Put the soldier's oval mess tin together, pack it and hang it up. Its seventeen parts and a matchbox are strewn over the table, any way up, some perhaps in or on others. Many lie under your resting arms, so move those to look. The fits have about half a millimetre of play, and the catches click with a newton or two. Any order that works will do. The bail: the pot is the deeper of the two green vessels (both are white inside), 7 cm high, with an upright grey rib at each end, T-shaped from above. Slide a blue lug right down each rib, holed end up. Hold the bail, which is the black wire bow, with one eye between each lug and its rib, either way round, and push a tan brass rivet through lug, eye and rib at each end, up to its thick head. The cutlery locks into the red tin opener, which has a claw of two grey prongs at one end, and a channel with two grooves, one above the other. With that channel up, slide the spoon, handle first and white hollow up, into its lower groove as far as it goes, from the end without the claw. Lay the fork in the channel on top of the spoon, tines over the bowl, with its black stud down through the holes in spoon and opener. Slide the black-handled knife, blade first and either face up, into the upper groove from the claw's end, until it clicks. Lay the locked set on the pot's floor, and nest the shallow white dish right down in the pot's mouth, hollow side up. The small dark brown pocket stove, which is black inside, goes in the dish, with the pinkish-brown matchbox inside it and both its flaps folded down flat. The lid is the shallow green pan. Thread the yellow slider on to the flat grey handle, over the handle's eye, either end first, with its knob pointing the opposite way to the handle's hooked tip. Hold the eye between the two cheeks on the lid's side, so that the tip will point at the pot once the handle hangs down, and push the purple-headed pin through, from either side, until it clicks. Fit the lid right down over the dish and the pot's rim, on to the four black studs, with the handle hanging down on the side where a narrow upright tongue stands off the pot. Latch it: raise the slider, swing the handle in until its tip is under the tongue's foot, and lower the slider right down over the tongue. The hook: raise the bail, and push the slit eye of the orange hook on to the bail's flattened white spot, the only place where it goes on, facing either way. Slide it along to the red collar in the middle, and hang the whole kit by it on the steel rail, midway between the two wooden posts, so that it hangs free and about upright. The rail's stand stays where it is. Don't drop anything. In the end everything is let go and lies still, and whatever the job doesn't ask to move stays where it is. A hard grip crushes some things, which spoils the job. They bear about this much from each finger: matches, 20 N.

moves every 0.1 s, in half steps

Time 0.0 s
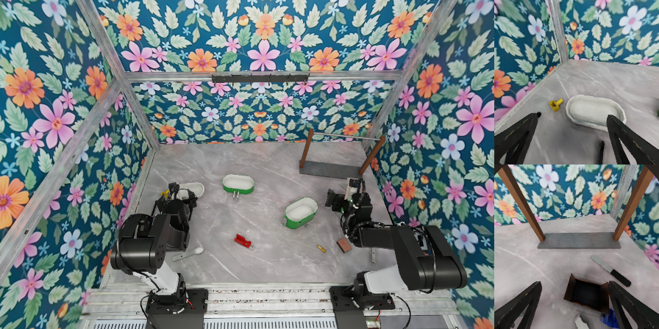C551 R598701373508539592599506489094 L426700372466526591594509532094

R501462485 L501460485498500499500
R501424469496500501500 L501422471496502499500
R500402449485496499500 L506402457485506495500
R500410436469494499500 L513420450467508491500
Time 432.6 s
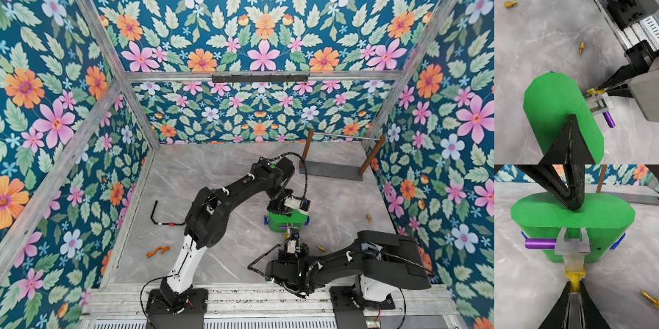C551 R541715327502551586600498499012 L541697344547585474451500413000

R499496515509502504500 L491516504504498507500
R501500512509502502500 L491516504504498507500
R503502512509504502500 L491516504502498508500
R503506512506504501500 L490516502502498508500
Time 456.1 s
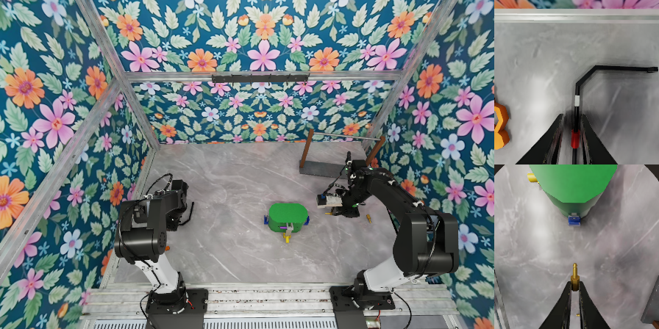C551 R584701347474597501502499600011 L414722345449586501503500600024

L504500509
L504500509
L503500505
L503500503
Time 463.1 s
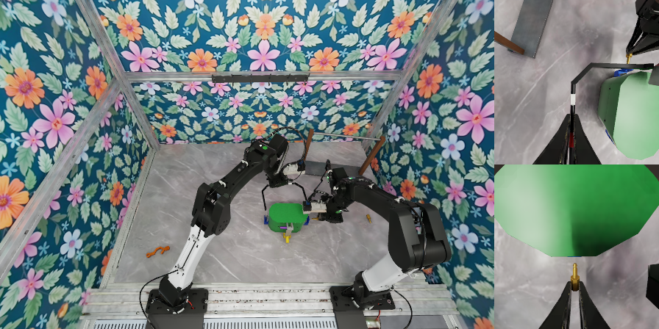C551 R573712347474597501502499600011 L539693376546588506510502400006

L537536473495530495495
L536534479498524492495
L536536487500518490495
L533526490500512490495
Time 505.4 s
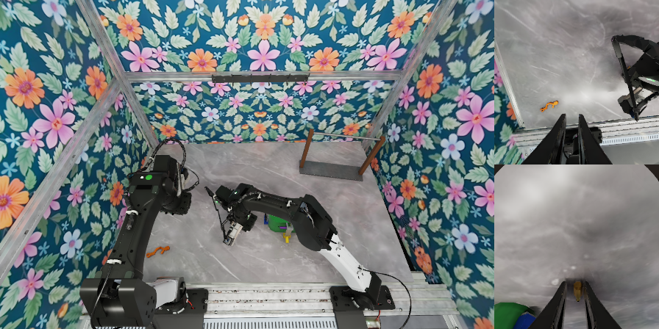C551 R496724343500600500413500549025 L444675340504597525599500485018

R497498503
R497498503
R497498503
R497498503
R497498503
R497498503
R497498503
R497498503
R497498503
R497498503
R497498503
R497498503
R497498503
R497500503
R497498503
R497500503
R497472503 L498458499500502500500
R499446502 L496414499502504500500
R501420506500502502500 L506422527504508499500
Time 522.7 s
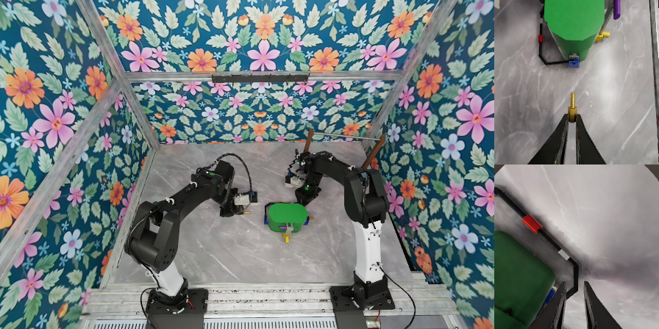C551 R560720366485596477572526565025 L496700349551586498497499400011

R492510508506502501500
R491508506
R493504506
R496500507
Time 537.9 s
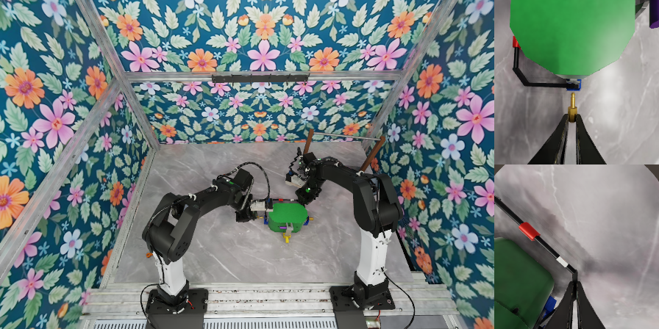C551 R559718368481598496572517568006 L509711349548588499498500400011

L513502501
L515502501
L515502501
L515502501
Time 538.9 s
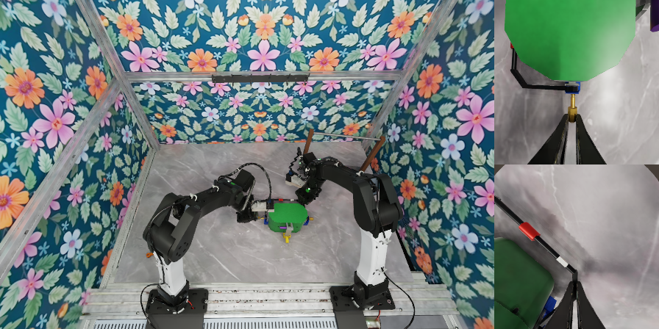C551 R559718368481598496572516568006 L510711348547588499498500400011

L509500504
L507498503
hold
hold
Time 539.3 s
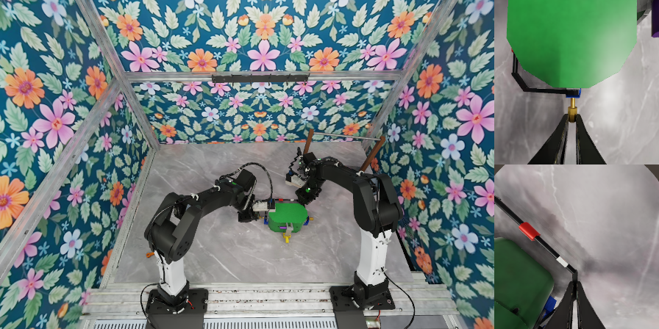C551 R559718368481598496572516568006 L511711349548588499497500400011

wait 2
L504500501
L510500500498502500490
L515500501
L514500499
L512500499
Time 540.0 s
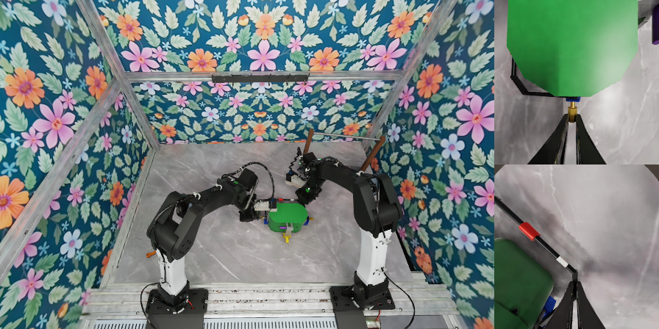C551 R559718368482598496572516568006 L513711349547588498497499400011

L510500500
L510500500
R496500499 L515500501
R494500499 L518500500
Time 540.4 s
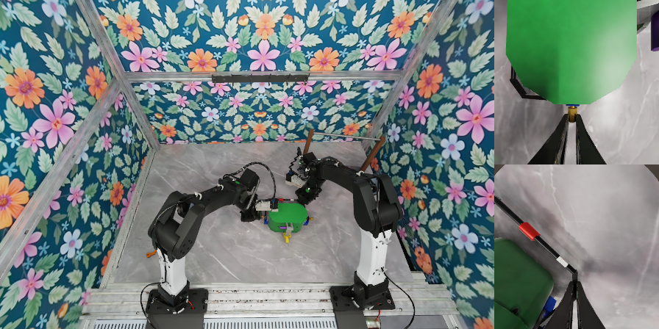C551 R559718368482598496572516568006 L514711349548588497497499400011

R492500500 L516500500
R488500501 L515500501
R490500500 L511500502
R492502500 L507502504
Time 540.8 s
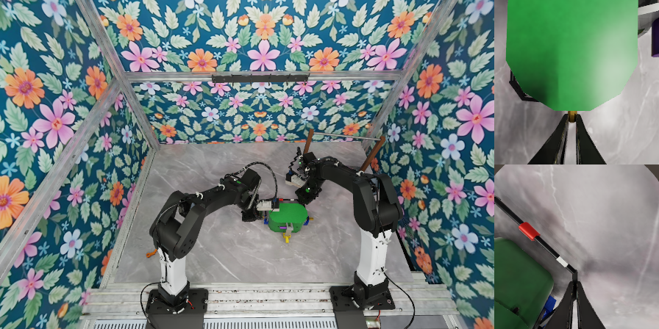C551 R559717368482598496572516568006 L515711349547588497497498400011

R498502499 L501502504
R502502500 L495500505
L495502505
L495502503
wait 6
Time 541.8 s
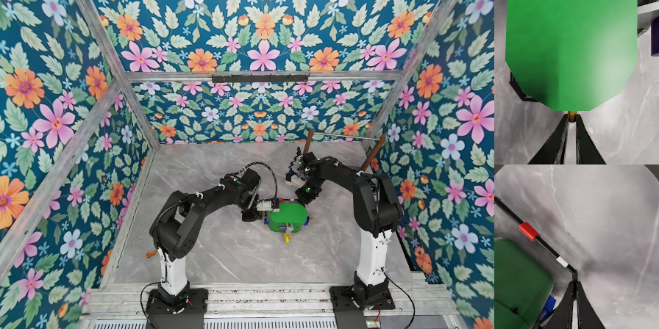C551 R559717368482598496572516568006 L515711349547588497497498400011

hold
hold
hold
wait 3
L498500500500498502514
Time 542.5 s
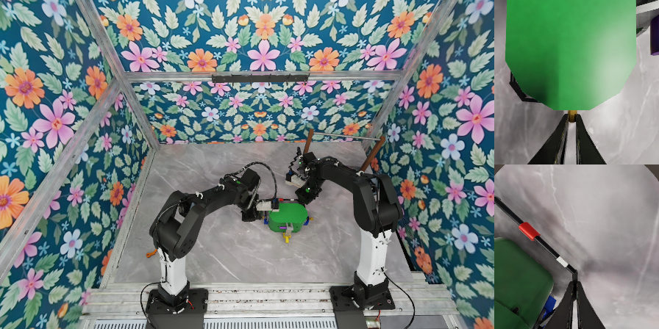C551 R559717368482598496572516568006 L515711349548588497496499400012

L498500500500498502509
L498500500500498502507
L495502497
L495504495
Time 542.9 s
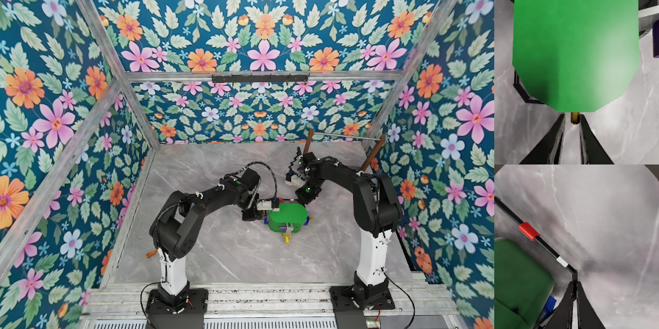C551 R559717368482598496572516568006 L515711350548587498496500400020

L495502495
L495502495
L495502495
L495500495
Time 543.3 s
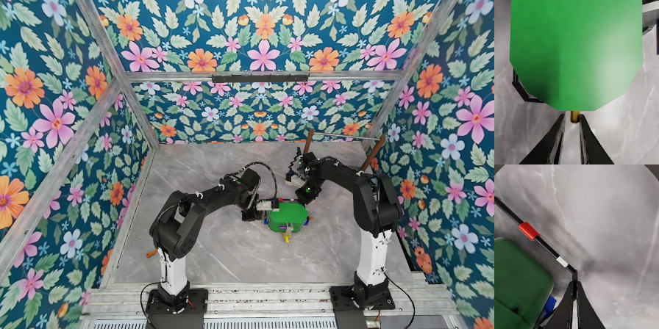C551 R559717368482598496572516568006 L515711349547588498497500400020

L497500497
hold
hold
R501508496488500501496 L488476501
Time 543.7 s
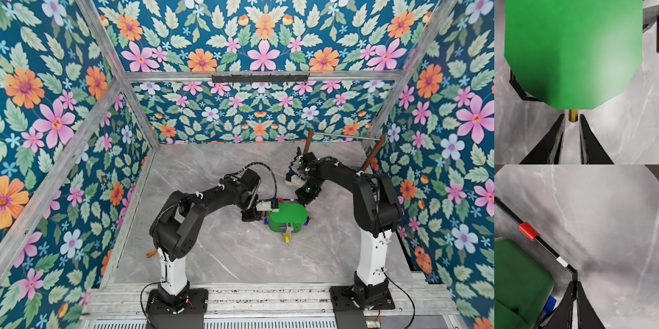C551 R559718368482598496571516568006 L514712349547588497497498400020

R500516492478500501496 L480456501
R499514494480500501496 L482452502
R500510492484500500495 L483438508505502495500
R501506494487500499496 L491436512507502494500
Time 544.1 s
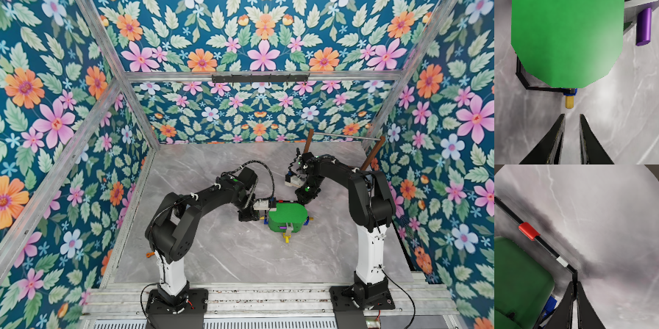C551 R559720367481597487571523566006 L511708348545589496498496400020

R501506496487500499495 L492436510507504494500
R499506496489500498496 L494440510507504494500
R501504496492500500496 L496446509507504494500
R501504498494500499496 L496454509505504495500
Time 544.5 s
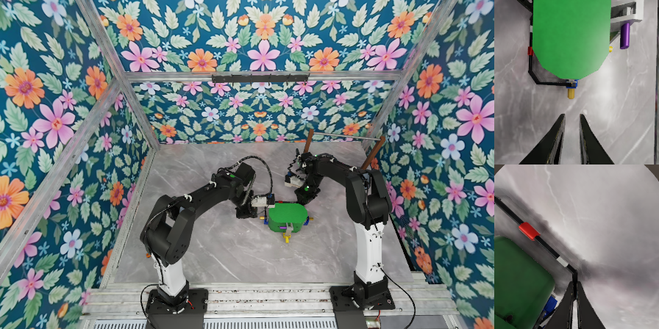C551 R559721367481597482571526565006 L509703348545589496499496400020

R501504498494500499496 L498456509505504495500
R499504496492500500496 L498456509506504492500
R501504496492500500496 L500454508506504492500
R501504496494500499496 L500454510506504492500
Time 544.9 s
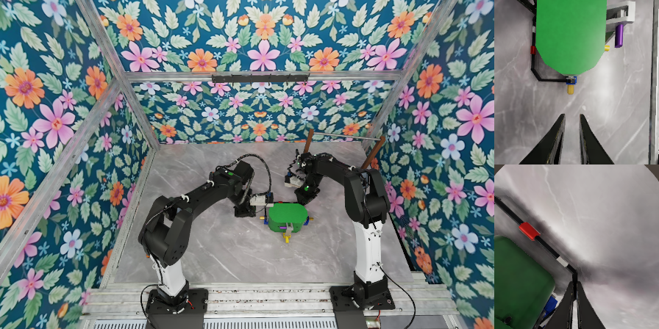C551 R559721367481596479571528564006 L507700348544590496499496400020

L505460511506504492500
L507466511506504492500
L506470509506504492500
L509470510508504492500
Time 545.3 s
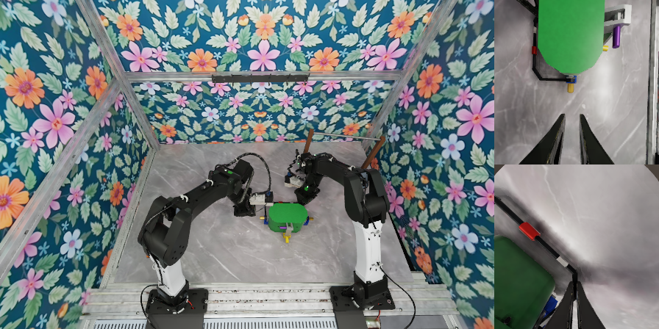C551 R559721367481596479571528564006 L507699348544590495499495400020

L509470510508504492500
L509470512508504492500
L509474510506502492500
L506482507504502493500
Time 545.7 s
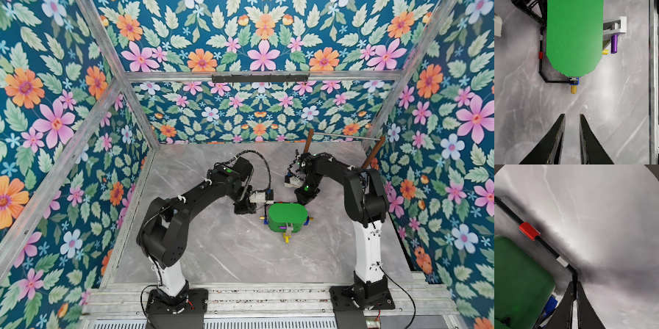C551 R559721367481596478571529564006 L508696349546589497497498400020

L502494501
hold
hold
hold
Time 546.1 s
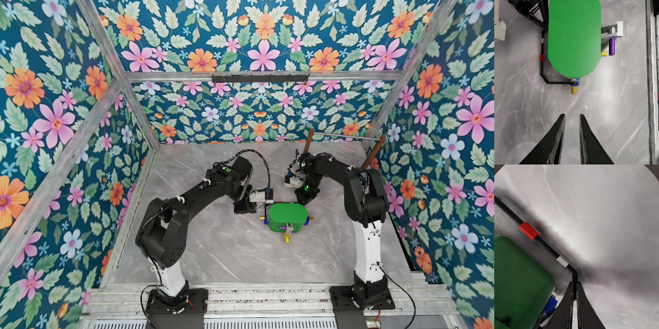C551 R559721367481596478571529564006 L508695349547588497497499400020

R500500500498500499514
R500500500498500499513
R502500500500500498511
R506498501
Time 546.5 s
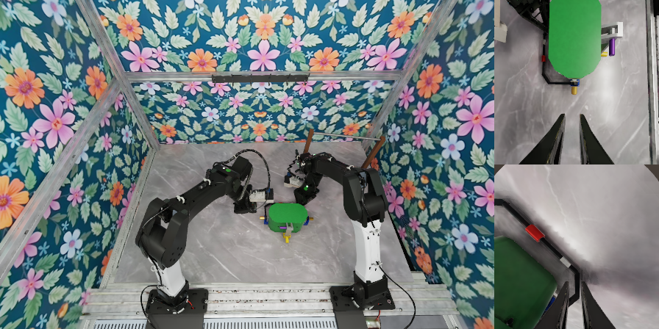C551 R558722366479595477571531563018 L508695349548588498497499400020

R508498500
R508498500
R508498500 L500504498
R506498501 L500504498
R506498501 L500504498
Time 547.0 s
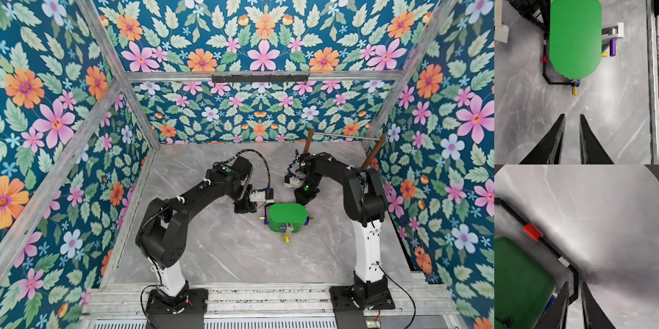C551 R558722366480595477571530563018 L508695349548588498497500400020

R504498501 L499504496
L499504496
L500504498
L498504499
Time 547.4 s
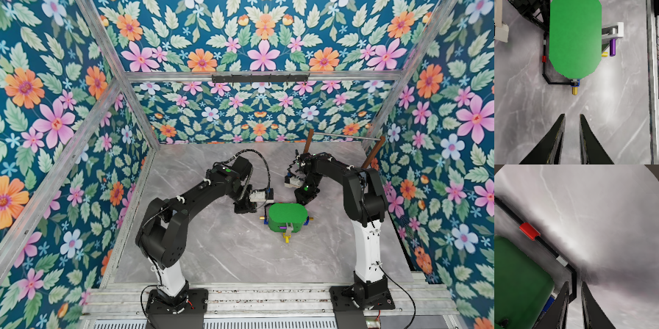C551 R559722366482596477571529564018 L508695349548588498497500400020

hold
hold
hold
hold
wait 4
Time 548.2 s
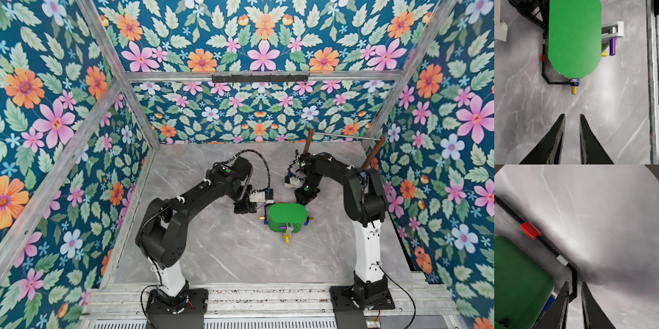C551 R559722366482596477571529564018 L508695349548588498497499400020

hold
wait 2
R503478505 L481504505495484503500
R508456508 L461508509491468506500
R521432501504506499500 L446510515488458509500
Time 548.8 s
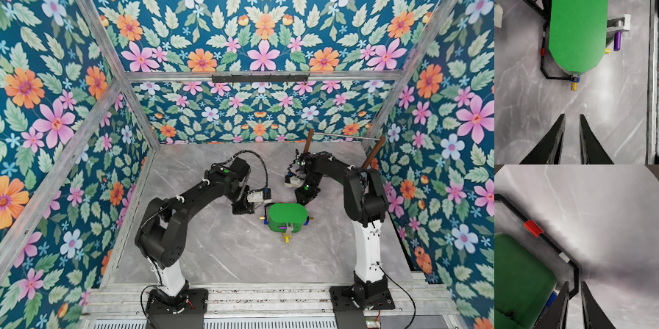C551 R559719366482596477572529563018 L505697349546589497504495400020

R534416494512512499500 L443502519490452509500
R535428490512514497500 L459494518496462507500
R544440475511520495500 L460496515496462507500
R548454468511524493500 L460498515496462507500
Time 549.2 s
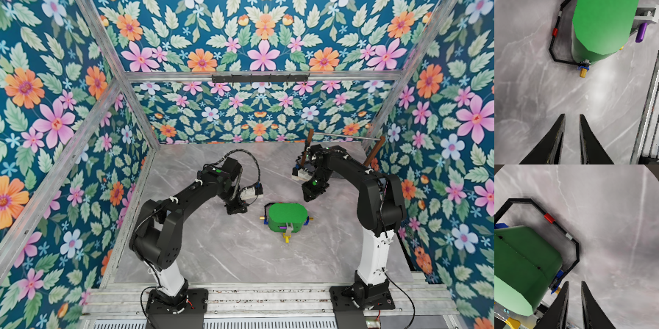C551 R564706364480597486576524561018 L498698351543590501524490403020

R550466466510524491500 L459500516496464507500
R552456476517526492500 L457500516496462507500
R551450482521528493500 L455500517496460507500
R547456481519528494500 L459500516496462507500
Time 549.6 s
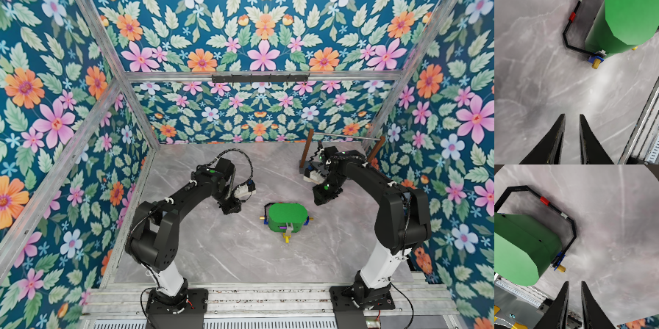C551 R572698357482598495584518552018 L491700352540592504541486410020

R551454480521528491500 L456500514496462507500
R550454478521528491500 L456500514496460509500
R549458480519528492500 L458498512496462509500
R552454478519528492500 L456498512496462509500
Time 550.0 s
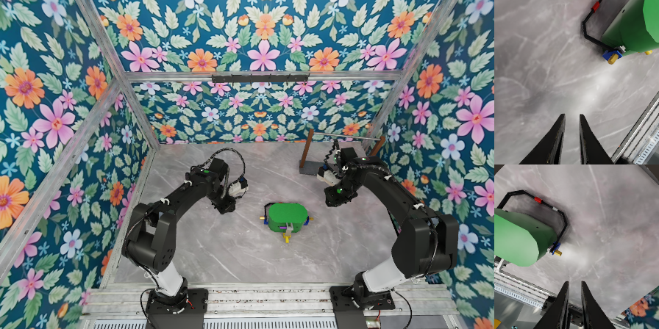C551 R579689351485598509590510542018 L485701354536593507557484419020

R554452475517530492500 L453500511496460507500
R551458474514528491500 L453500509496462507500
R553456471514528491500 L452500507496460507500
R554456469514530491500 L452500507496460509500
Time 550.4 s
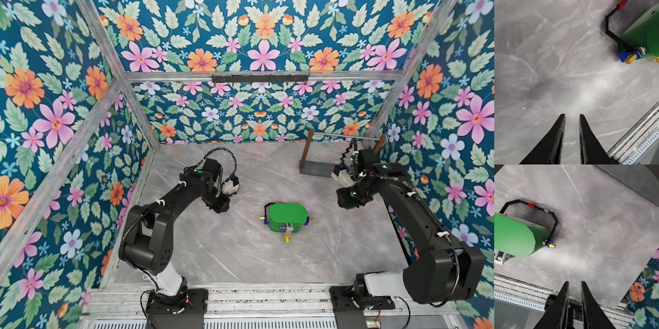C551 R586680346489597521595504530018 L478702354532594509571482432020

R553460471513528493500 L456500506496462509500
R537476483507520494500 L450500506496458509504
R521494495501510496500 L443502503494452510500
R510508506497504497500 L434504501492446510500
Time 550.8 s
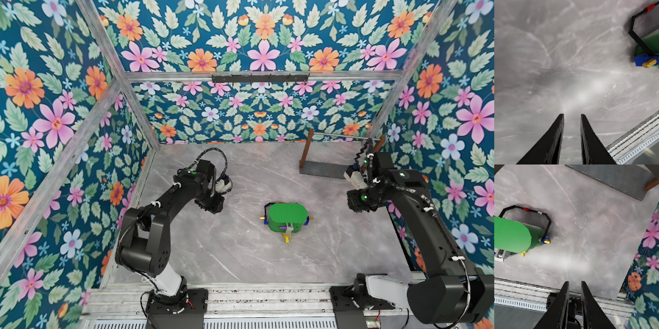C551 R591674342493596526598501521018 L471703354528595511584482449023

R509508510 L433504501492444510500
R507508513 L434504497492444510500
R507508513 L435504495492442510500
R507506513 L437504492494442510500
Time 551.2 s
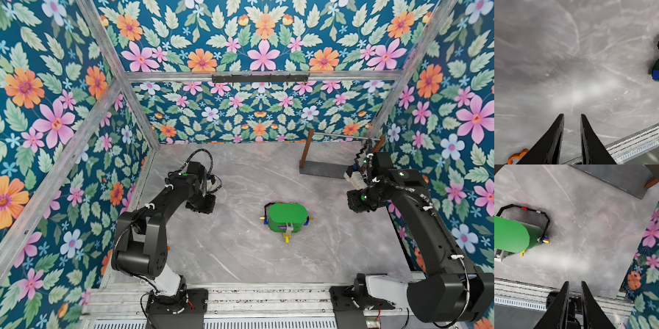C551 R591675342494597525598501521018 L461705353521597513595482474023

R505504511 L434504491494442512500
R502500510 L434504491494442512500
R500498508 L434502491494442512500
R499498506 L436502488494442512500
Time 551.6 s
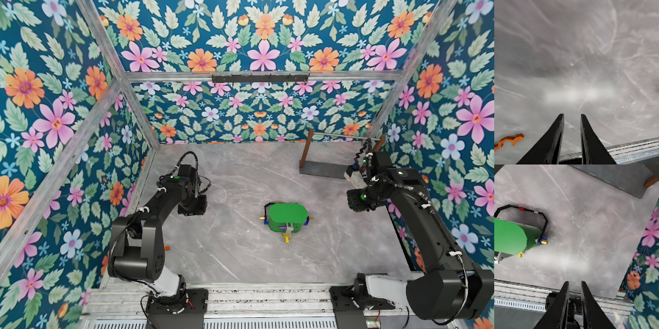C551 R592676343495597525598500520018 L452706351515598514599485502023

R499498504 L437504484494442512500
L436504482494442512500
L436504480494440512500
L436504480494440512505
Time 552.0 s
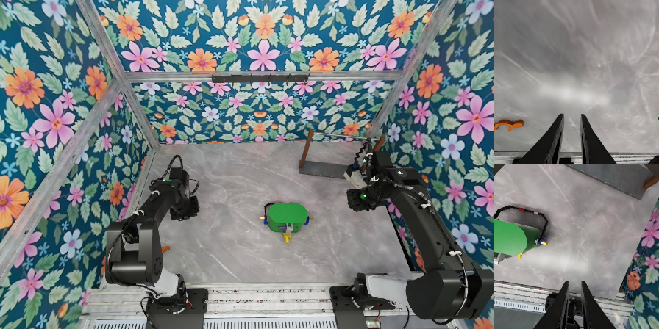C551 R592676343495597525598500520018 L444708348509599513594488530024

L437504478495442514505
L438504473495442514500
L440502471497442513500
L440502471497440513500
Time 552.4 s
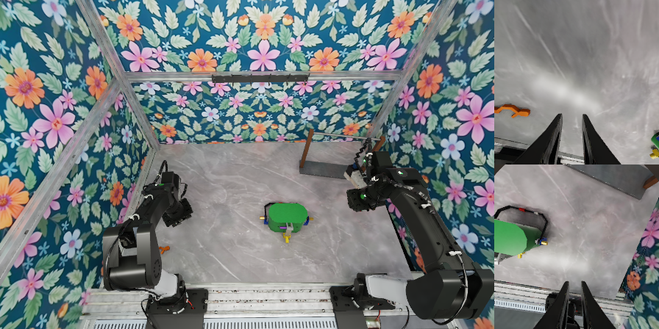C551 R592676343495597525598500520018 L436709344503599511583491556028

L440502471497440515500
L441504469497440515500
L443504466495442515500
L443502466497442515500
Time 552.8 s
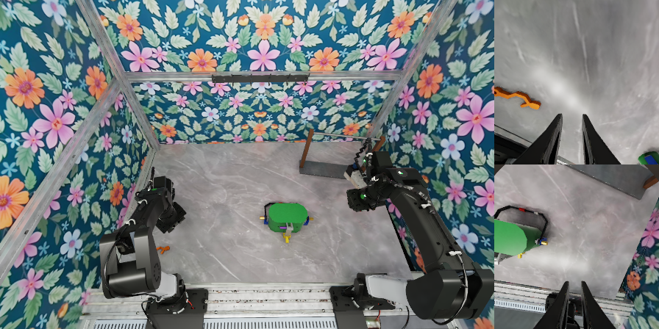C551 R592676343495597525598500520018 L429710339496600509564495577028

L443502466497442515500
L446502461497440515500
L446502461497440515500
L447502459496440517500
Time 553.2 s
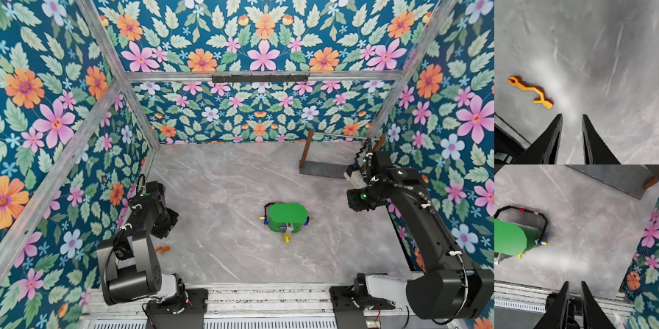C551 R592676343495597525598500520018 L422711334491599506540498592028

L449500458496442517500
L451500456496442517505
L452500452496442517505
L453502449496440519500
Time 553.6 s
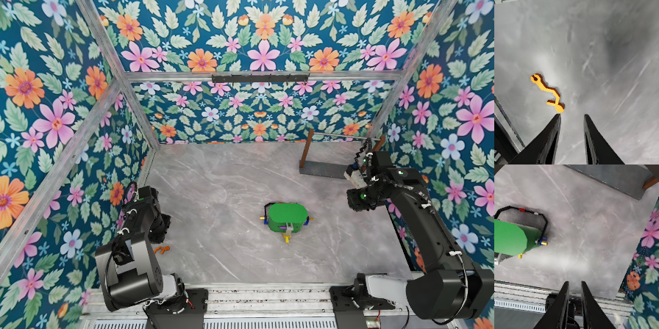C551 R592676343495597526598500520018 L416712328486599502513500599032

L455502449496442519500
L465498463495458515500
L466496467497460515500
L468498466495464515500
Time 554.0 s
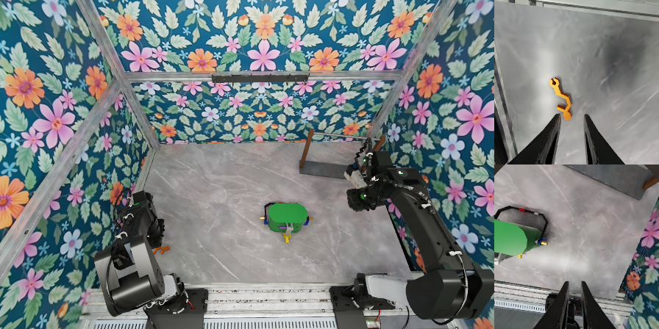C551 R592676343495597526598500520018 L413713323483599498490500600032

L469498464495464515500
L475498471495474514500
L478496474495476514500
L478496474495478514500
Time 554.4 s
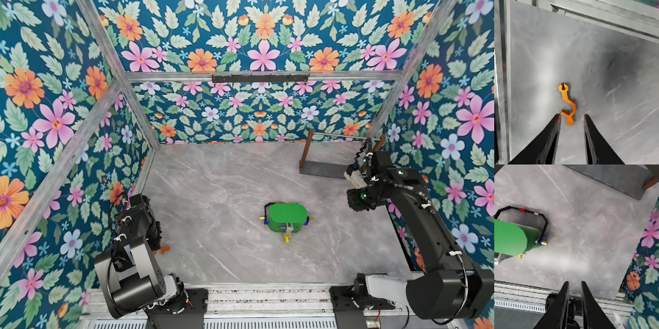C551 R592676343495597526598500520018 L410714320481598496478500597032

L477496472495478514500
L477496472494478512500
L477496472494478512500
L478496474494480512500
